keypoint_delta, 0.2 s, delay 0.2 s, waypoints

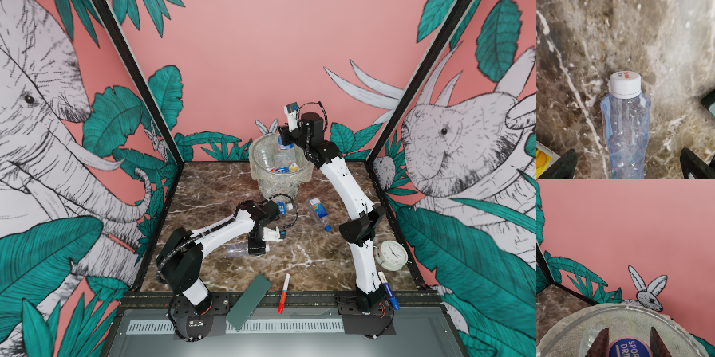R 61 481 658, -47 22 85, 88 1 48, 30. L -42 800 303, 0 100 -1, 8 -1 -100, 80. Camera 890, 0 78 63, 100 0 0

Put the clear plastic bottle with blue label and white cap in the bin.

R501505514504486505493484500 L498513496496500498497501498
